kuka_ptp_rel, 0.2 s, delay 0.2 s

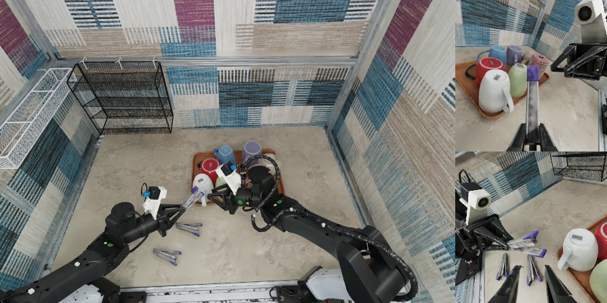R joints 33 76 40 12 -35 8, 269 -14 195, 31 89 -32, 83 -42 -37, 29. L joints -27 56 15 25 29 -13, 240 93 158, 53 -81 -25, -73 -59 35, 16. Camera -123 -58 883, 64 -1 -77, -3 -100 -2

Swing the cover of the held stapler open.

R: PTP_REL {A1 -2.74, A2 -1.18, A3 -2.60, A4 0.75, A5 -5.57, A6 -6.90}
R: GRIP(29.5)
L: PTP_REL {A1 2.39, A2 2.32, A3 3.22, A4 -7.22, A5 6.60, A6 9.71}
L: GRIP(0.0)
